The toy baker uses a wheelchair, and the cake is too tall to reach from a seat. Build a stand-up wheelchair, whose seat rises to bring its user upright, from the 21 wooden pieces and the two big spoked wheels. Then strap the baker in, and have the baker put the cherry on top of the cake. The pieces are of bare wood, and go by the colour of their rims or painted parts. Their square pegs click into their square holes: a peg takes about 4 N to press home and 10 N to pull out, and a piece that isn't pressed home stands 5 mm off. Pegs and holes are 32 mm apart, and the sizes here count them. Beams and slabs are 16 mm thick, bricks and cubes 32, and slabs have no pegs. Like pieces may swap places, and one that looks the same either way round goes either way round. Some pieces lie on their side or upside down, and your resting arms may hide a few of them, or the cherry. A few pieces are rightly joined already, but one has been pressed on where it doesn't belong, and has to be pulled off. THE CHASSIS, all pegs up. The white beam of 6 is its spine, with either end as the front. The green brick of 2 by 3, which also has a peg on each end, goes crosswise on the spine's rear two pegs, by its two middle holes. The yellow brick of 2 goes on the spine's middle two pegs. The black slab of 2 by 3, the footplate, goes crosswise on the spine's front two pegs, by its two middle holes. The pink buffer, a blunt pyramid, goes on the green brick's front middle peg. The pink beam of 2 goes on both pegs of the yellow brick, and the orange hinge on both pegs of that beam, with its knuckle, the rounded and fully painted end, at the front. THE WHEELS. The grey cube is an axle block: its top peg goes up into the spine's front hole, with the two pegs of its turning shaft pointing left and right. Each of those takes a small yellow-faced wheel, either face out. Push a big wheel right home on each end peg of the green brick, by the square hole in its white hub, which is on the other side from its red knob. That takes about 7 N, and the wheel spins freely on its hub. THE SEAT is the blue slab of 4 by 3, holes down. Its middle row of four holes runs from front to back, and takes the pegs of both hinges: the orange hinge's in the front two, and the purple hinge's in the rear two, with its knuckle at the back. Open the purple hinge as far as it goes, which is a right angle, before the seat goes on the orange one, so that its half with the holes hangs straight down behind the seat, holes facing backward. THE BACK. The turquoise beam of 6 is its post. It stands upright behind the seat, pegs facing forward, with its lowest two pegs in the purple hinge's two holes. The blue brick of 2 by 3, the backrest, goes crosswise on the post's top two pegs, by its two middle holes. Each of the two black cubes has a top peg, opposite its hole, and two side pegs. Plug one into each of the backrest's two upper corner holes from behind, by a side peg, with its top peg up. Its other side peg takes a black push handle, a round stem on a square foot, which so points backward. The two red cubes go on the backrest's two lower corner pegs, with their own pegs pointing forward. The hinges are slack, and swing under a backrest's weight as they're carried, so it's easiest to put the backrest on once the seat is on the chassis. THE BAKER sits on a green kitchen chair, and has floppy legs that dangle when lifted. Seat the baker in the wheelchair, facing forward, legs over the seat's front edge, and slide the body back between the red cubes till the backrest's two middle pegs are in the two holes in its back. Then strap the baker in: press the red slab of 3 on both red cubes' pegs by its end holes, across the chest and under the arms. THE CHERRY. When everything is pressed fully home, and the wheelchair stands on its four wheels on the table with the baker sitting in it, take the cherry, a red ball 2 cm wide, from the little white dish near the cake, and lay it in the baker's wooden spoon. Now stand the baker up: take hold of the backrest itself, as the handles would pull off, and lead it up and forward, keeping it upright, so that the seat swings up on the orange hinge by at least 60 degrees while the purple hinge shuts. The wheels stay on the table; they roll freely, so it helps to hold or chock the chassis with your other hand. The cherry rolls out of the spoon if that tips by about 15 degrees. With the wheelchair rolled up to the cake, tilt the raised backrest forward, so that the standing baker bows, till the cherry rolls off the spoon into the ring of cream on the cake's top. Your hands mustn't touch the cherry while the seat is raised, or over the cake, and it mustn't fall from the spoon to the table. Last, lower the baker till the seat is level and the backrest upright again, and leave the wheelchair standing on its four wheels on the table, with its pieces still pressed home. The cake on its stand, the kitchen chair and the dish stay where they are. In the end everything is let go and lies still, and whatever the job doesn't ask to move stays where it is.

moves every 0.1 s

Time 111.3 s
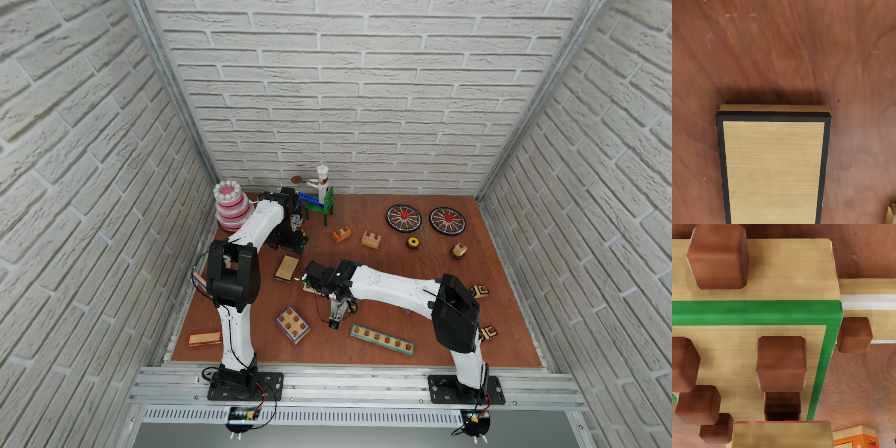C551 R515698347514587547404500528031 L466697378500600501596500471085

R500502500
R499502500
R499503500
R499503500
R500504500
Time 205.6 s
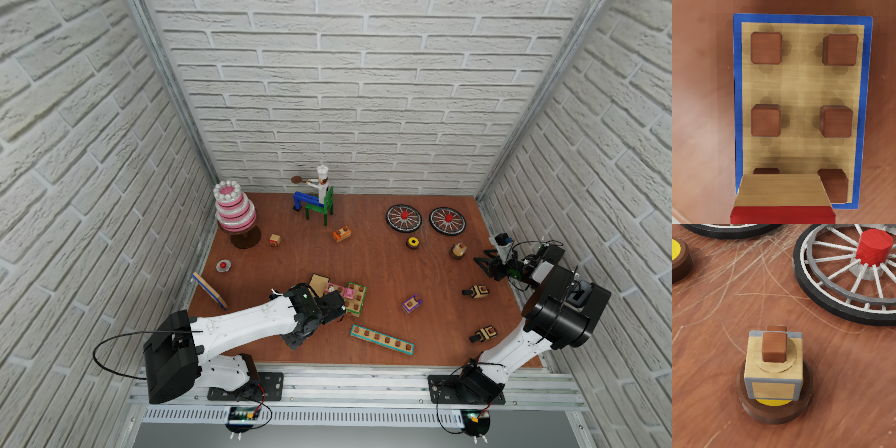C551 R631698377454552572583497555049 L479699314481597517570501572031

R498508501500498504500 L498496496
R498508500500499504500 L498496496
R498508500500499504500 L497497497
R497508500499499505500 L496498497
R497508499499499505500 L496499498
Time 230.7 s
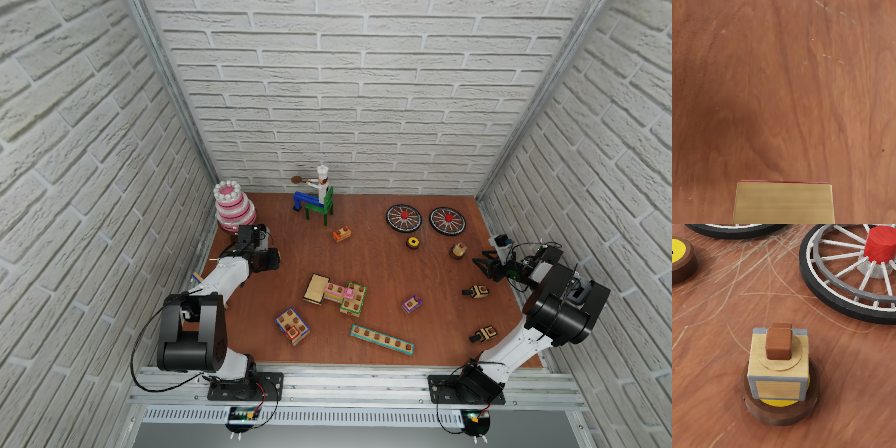C551 R631699377452550572583500556049 L454700372519585549597476505031

L504493450473487494490
L504494451472487494490
L505496454472488494490
L506497456471488494490
L507498456470488494490
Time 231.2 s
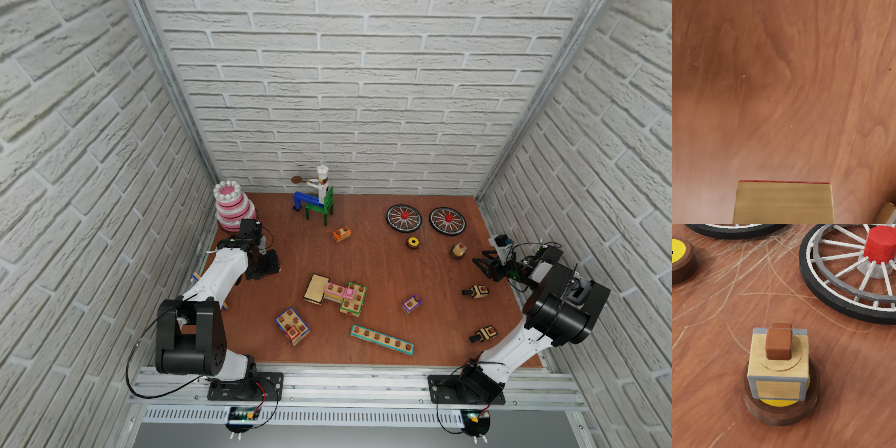C551 R631699377452550572583500556049 L456697360519595526593474526031

L509498456469488494490
L510496453469488494490
L511492452470488494490
L512492446470488494490
L514493441469488493490
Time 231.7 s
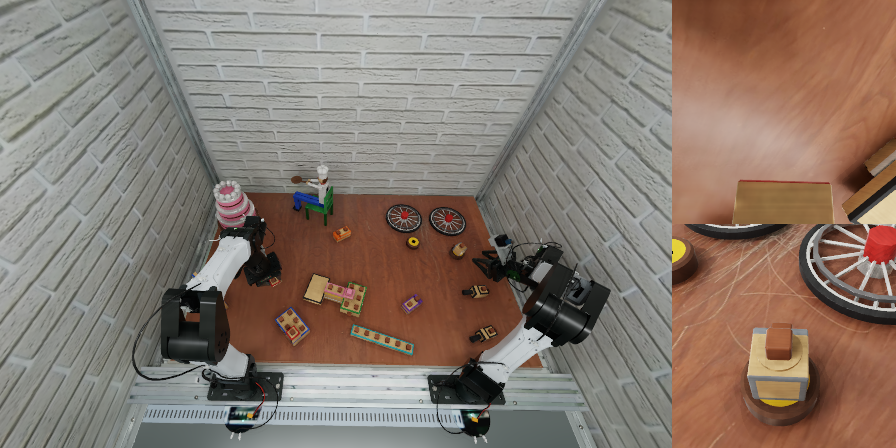C551 R631699377452550572583500556049 L459696349523597501586480546031

L515493437468488493490
L516492438469488493490
L512492449475490495490
L511492452476491496490
L509493453477492497490
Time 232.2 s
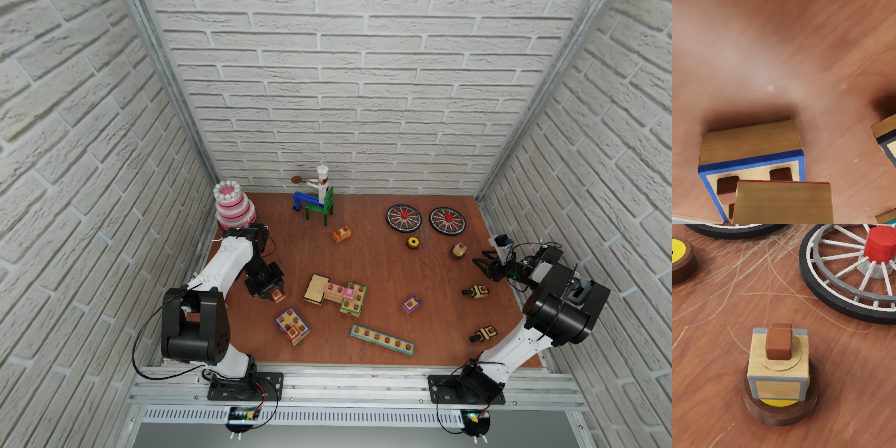C551 R631699377452550572583500556049 L463694336529594481579488560031

L509493453478492497490
L507493458480494497490
L505497465484495498490
L504500470487496498490
L503503472488497498490
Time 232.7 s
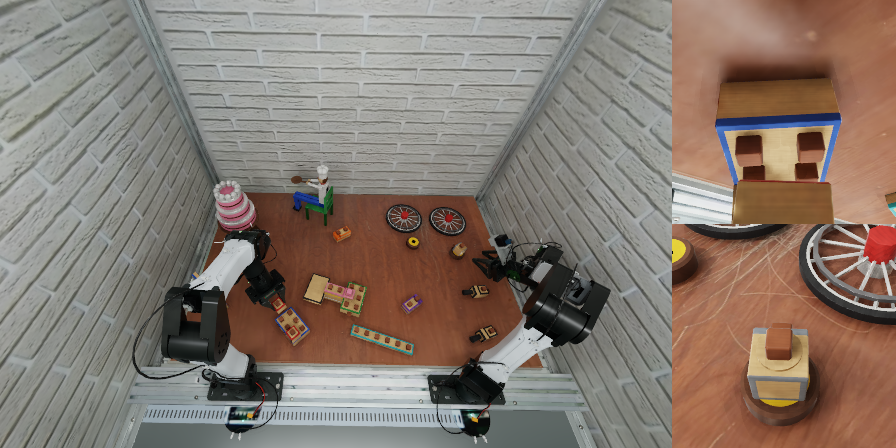C551 R631699377452550572583500556049 L464695329532590471575495566031

L503503475489498498490
L503503479491498499490
L503504480491498499490
L503505481491498499490
L503503482492498498490
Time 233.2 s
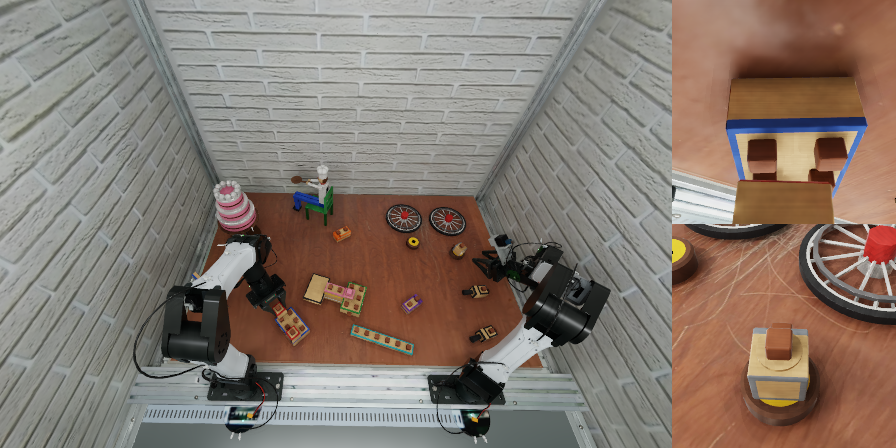C551 R631699377452550572583500556049 L465698327533589468574497567031

L503501483492499498490
L502499484493499499490
L502498484493499499490
L502497483493499499490
L502497483492499499490
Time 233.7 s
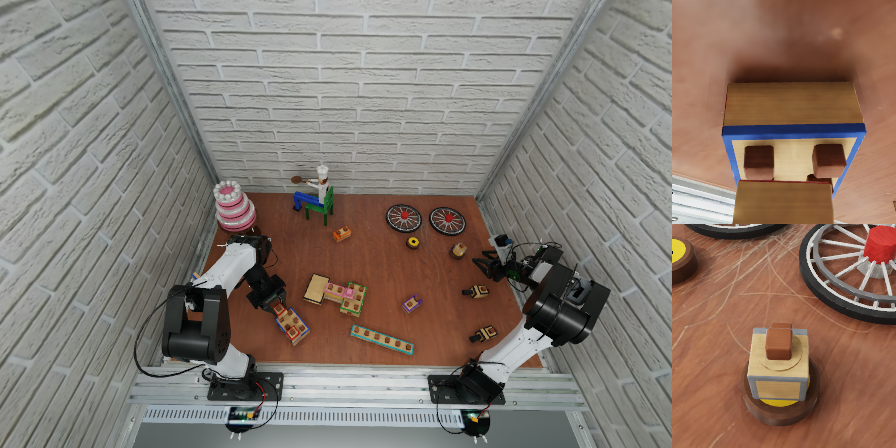C551 R631699377452550572583500556049 L465698327533589469574496568031

L502497483492499499490
L502497483492500499490
L502497483492500499490
L501497483493500499490
L501497483493499499490
L501497483493499499490
L501497483493499499490
L501497483493499499490
L501496483493499499490
L501496484493500499490
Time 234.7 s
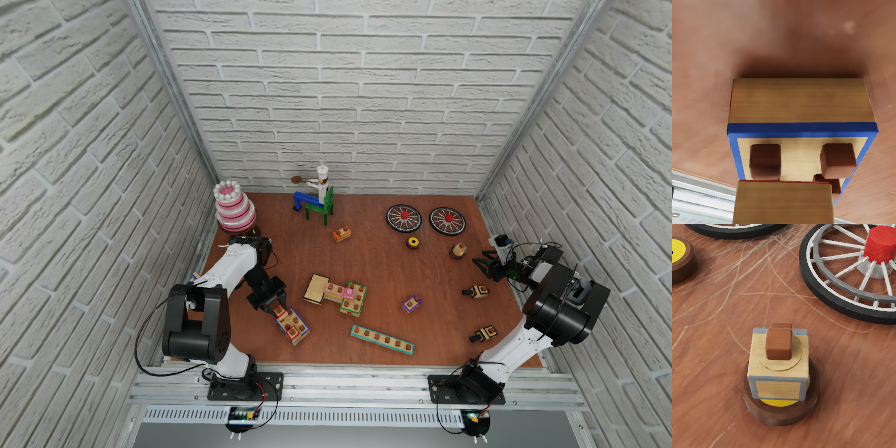C551 R631699377452550572583500556049 L465699326533588467573498568031

L501495487495500499490
L500496489496500499490
L500496490496500499490
L500496490496500499490
L500496490496500499490
L500495490496500499490
L500496490496500500490
L500496491496500500490
L500496491496500500490
L499499491496502499490
L499502491496503499490
L498504491496504499490
L498503492496504499490
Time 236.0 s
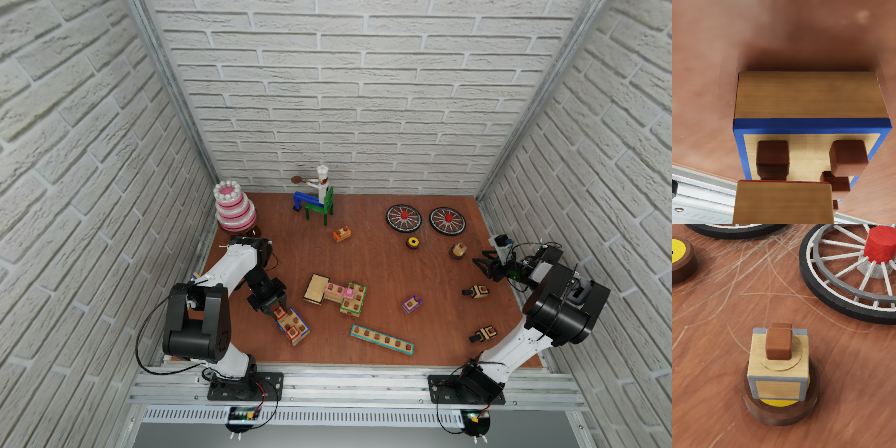C551 R631699377452550572583500556049 L465699324534587464574499567031

L498502493497503500490
L498500494497502500490
L498500494497502500490
L498500495497502500490
L498500494497502500490
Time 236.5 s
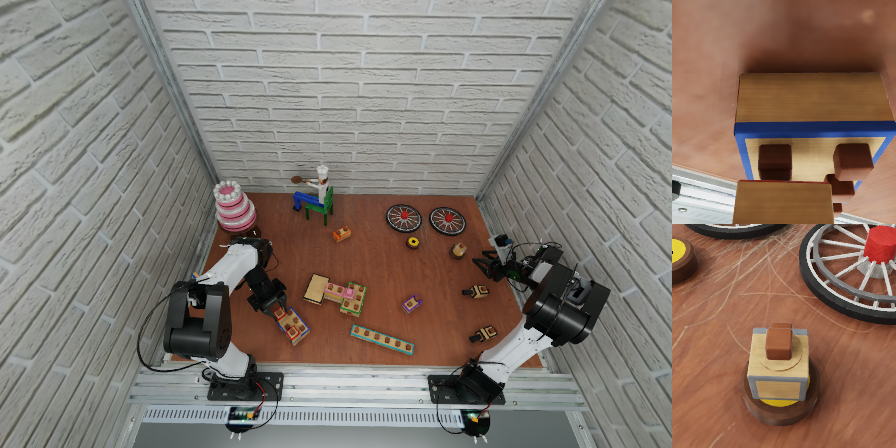C551 R631699377452550572583500556049 L465700324534587463575499566031

L498499494
L498499495
L498499495
L498499495
L498499495
L498499495
L498499495
L498499495
L499498496
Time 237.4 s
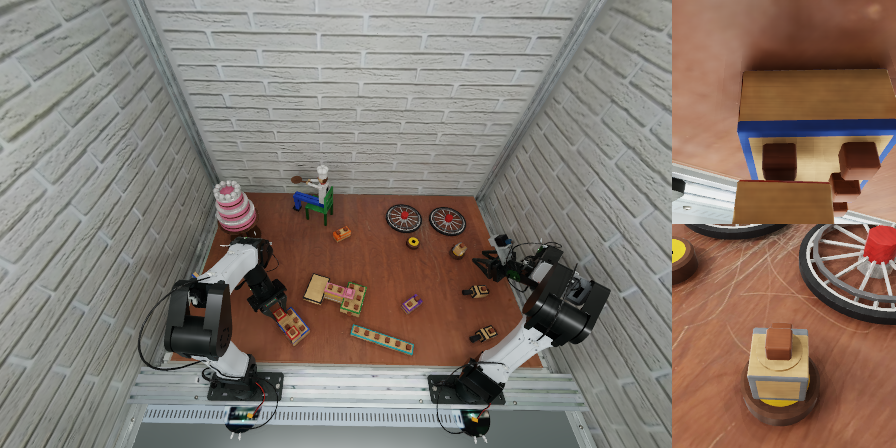C551 R631699377452550572583500556049 L465700323533586462576499565031

L499499497
L499499498
L499499499
L499500499
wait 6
L499501499
L499503500
L499503500
L500503500
